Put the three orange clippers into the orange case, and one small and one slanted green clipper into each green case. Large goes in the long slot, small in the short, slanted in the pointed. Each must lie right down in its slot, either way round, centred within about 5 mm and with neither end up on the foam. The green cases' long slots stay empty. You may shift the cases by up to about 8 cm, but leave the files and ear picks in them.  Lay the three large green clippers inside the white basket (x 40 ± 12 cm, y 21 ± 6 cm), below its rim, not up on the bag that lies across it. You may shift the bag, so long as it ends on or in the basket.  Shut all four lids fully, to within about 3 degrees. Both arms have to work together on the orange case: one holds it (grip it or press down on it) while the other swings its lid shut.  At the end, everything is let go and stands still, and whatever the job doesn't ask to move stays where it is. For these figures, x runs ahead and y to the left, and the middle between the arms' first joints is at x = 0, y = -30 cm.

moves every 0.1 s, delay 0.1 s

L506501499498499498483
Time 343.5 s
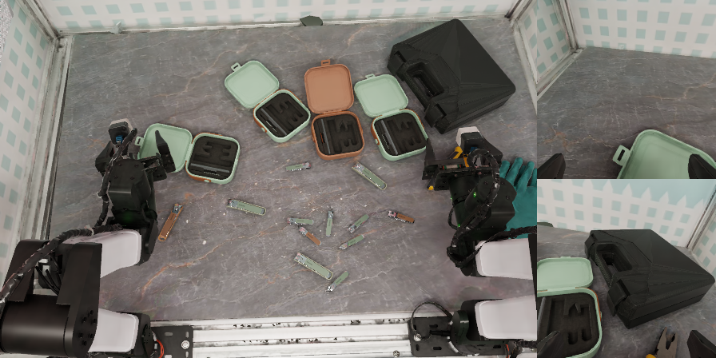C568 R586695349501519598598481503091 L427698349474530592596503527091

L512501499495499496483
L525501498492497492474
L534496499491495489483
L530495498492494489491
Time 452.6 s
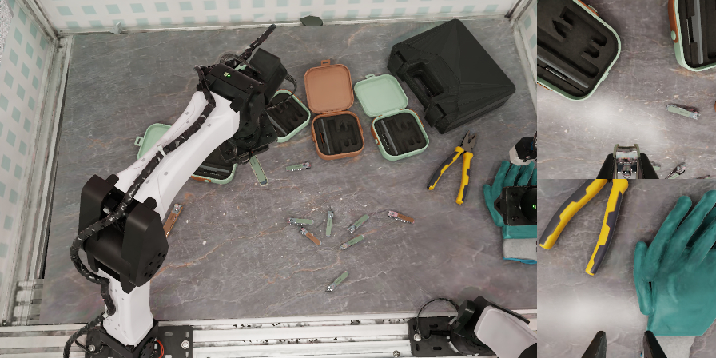C568 R606698315496594533600502505028 L485690339501599512592494540017

L469446524518504499490
L468444522518504500490
L467443521519504501490
L466443518519503502490
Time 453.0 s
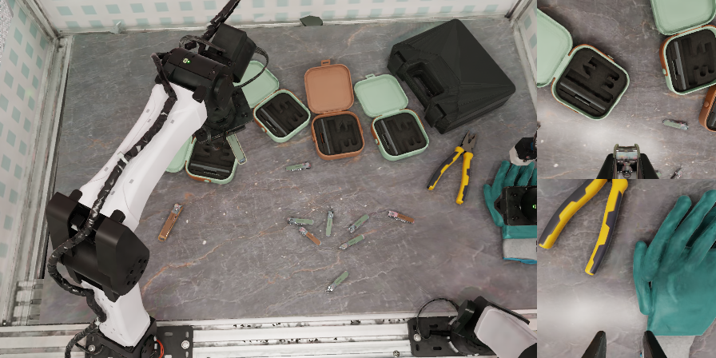C568 R606698315496594533600502505028 L475677346501597525592489538017

L464443516520503503490
L462441514520502504490
L461440513520502504490
L461438511521502505490
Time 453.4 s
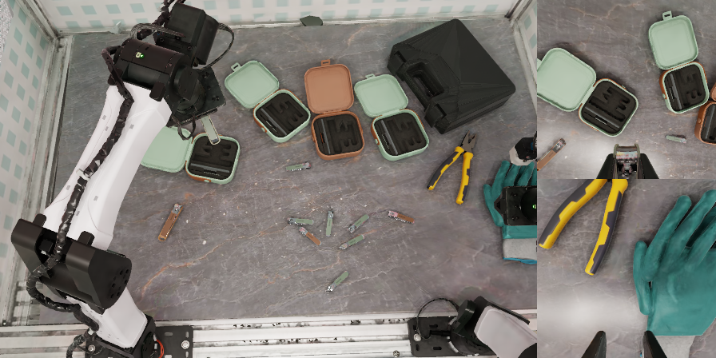C568 R606698315496594533600502505028 L464664349498592540592486536017

L460438507521501506490
L459437503521501507490
L459435501521500508490
L458435498521499509490
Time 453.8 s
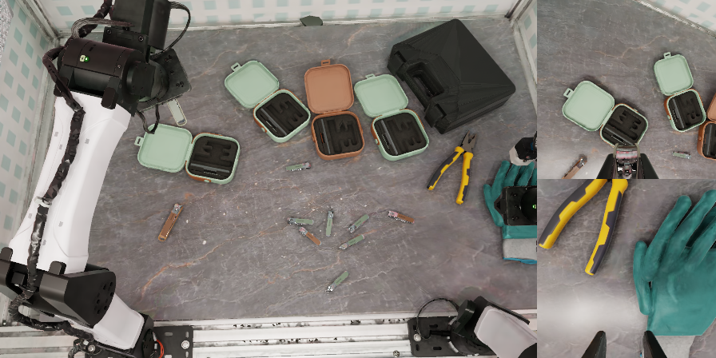C568 R606698315496594533600502505028 L451650350493584553593486535017

L458435495521499510490
L457436490520498511490
L457435487520498512490
L456435483520497513490
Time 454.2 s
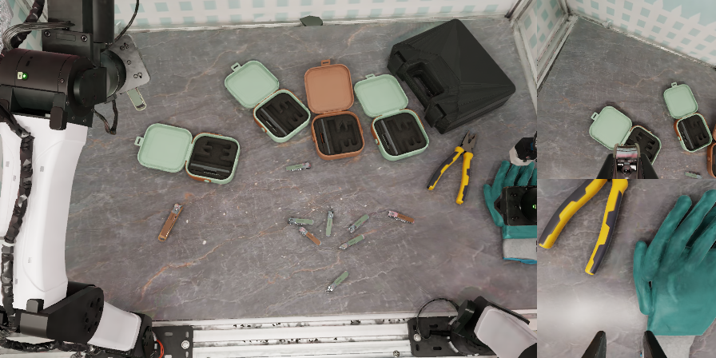C568 R606698315496594533600502505028 L438634348484574565593489536017

L456436481520496513490
L454436479519494514490
L454436479519493515490
L452438479518491516490
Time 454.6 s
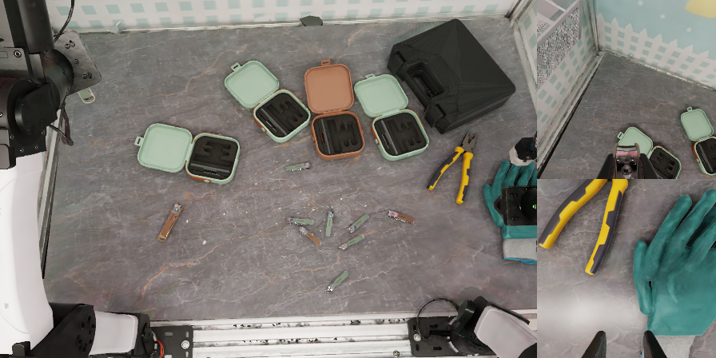C568 R606698315496594533600502505028 L424620341471562573591494541017

L450441479516490516490
L451447486514489515490
L453454492512490513490
L460464498509491511490
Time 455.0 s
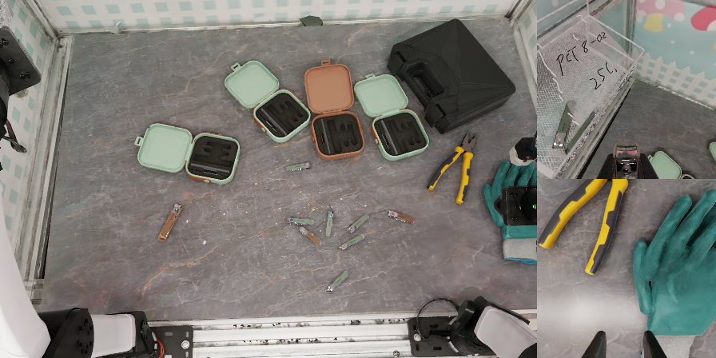C568 R606698315496594533600502505028 L410608334456551574586501551017

L459474506506491510490
L458481512505491508490
L461483513505492507490
L460485512505492507490
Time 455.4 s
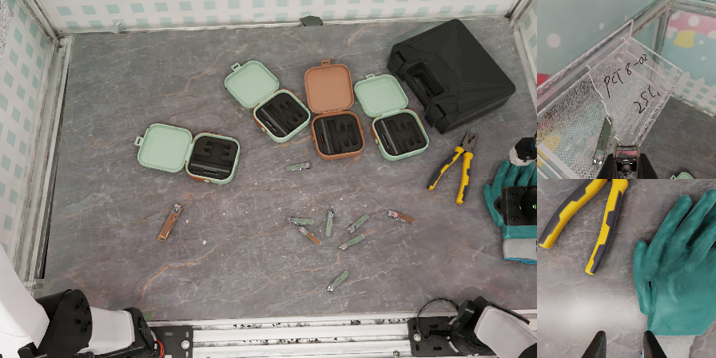C568 R606698315496594533600502505028 L395604333443547567578507562017

L459484510505492507490
L465484508505493506490
L468495508501494503490
L471505508497494501490
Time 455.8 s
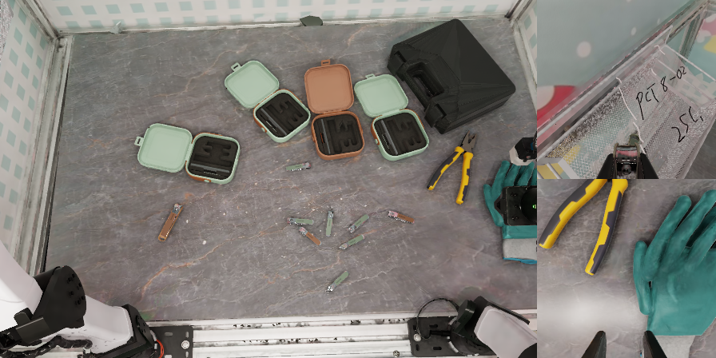C568 R606698315496594533600502505028 L383606335436547560572510569017

L479504505498496501490
L486514504495497498490
L493517502494498496490
L494515502495498497490
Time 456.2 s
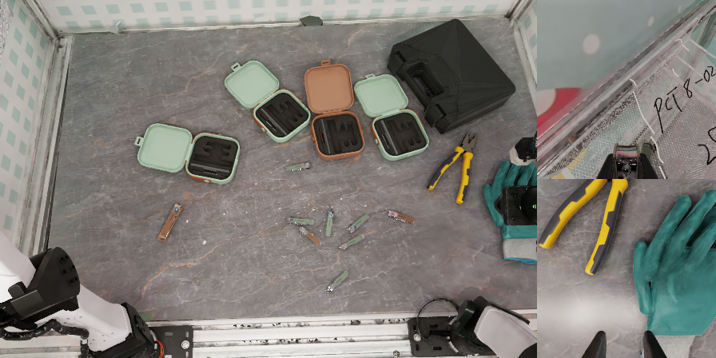C568 R606698315496594533600502505028 L377611336434553553569513572017

L493515504495497497490
L494513504497497497490
L493511504498497497490
L494506503
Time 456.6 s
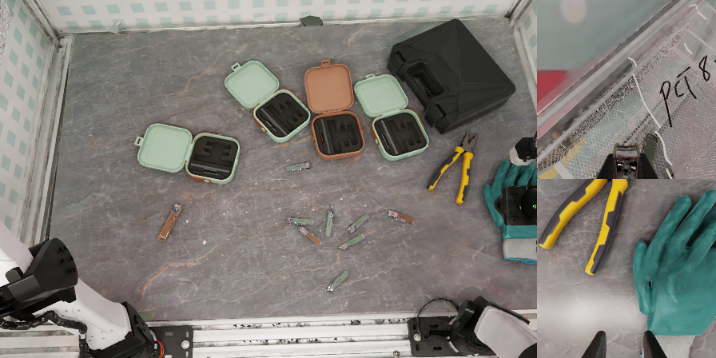C568 R606698315496594533600502505028 L377618337436561547568516571017

L494504503500498499490
L494503503
L494505504500498499490
L494507504499498498490
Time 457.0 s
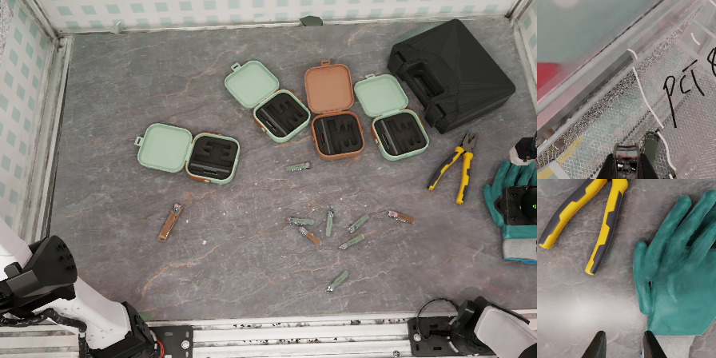C568 R606698315496594533600502505028 L376620337437563545568516572017

L494509504499498498490
L494510504498498498490
L493512504498498497490
L494512504498499497490
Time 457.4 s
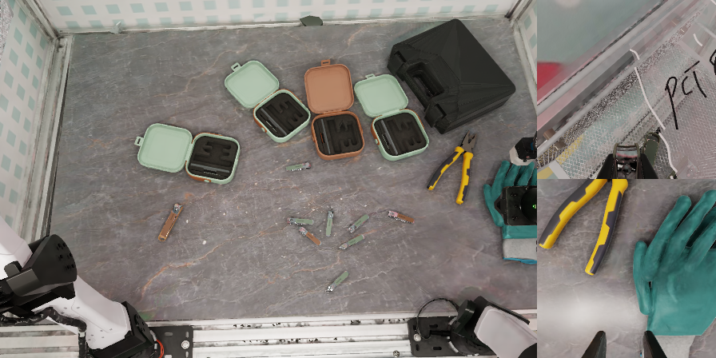C568 R606698315496594533600502505028 L376620337437563545567515573017

L494512505497499498490
L494512505497499498490
L494512505497499498490
L494512505497499498490
L494512505497499498490
L495511504497500498490
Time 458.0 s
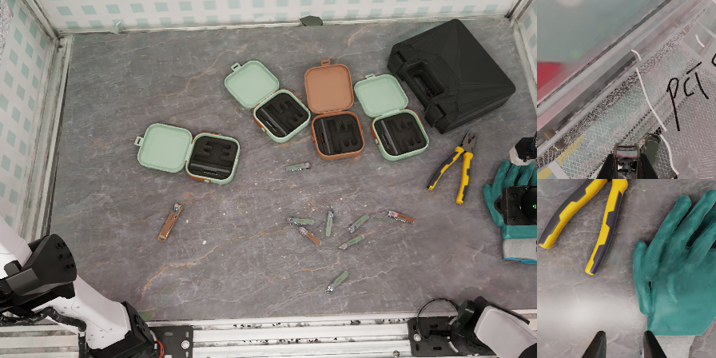C568 R606698315496594533600502505028 L376620337437563545567515573017

L496510503497500498490
L497509502497500498490
L499509502498500498490
L502507502
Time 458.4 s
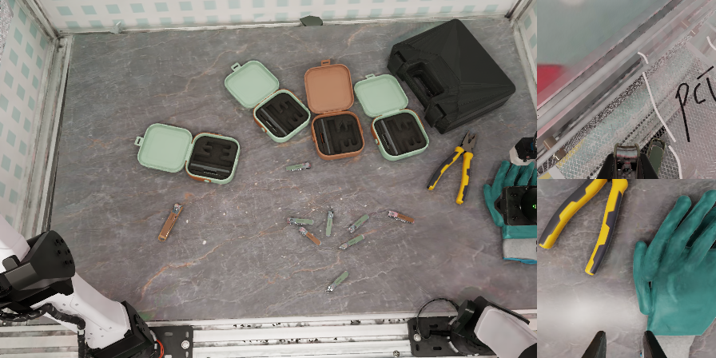C568 R606698315496594533600502505028 L374621337436564543565515574017

L503507502
L503505501
L504505501
L504504500
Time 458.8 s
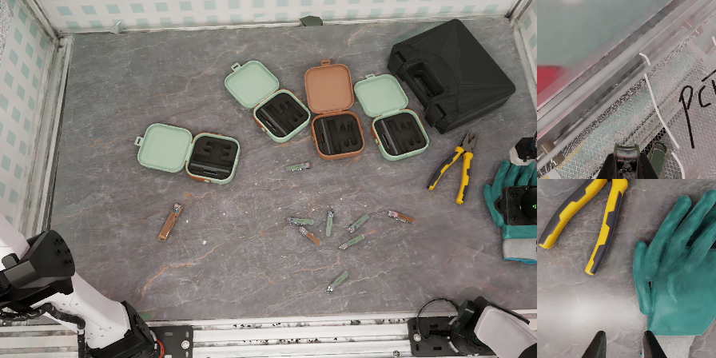C568 R606698315496594533600502505028 L373621338436564542565516574017

L504504500
L504504500
L504504500
L504504500
L504503500
L505503500
L505503500
R494501500500496500505 L505503499499502498514
R489501500500492500505 L505503499499502498511
R475502500500486500506 L504500500500501499508
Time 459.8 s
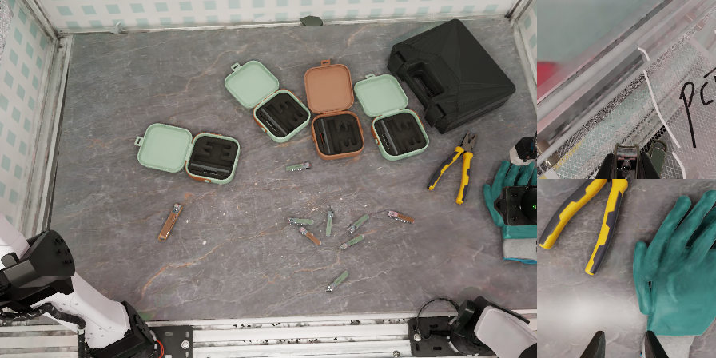C568 R606698315496594533600502506031 L374624338438566542566516573024

R461504499499480500500 L499491499503499502500
R465505497499482500500 L497482499506499505500
R464509494497484501500 L497481499506499505500
R462512492496484501500 L498481499506499505500
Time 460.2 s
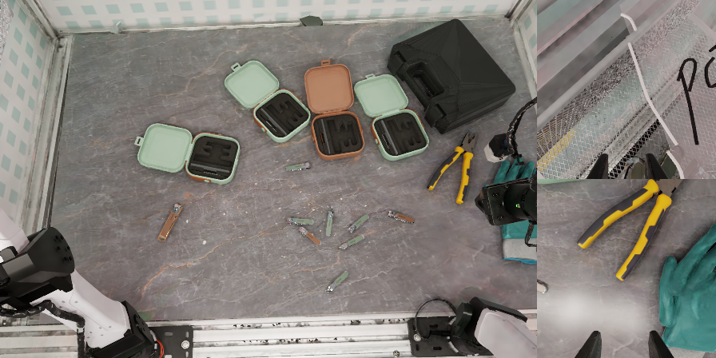C568 R597696317493594534597500522035 L375628338441570539568516572028

R459512492495484501500 L498481499506499505500
R459512491496484500500 L499480498506500505500
R460512492496485499500 L500481497505501504500
R464512492496487499500 L501484497504501504500
